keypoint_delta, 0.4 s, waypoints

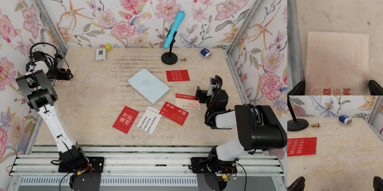R 343 732 507, 11 31 94, 99 -7 -9, 92. L -498 812 657, 12 86 49, 99 -7 -12, 92. Camera 823, 0 85 53, 100 0 0

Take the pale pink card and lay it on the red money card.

R500500500 L510498505494511487495503492
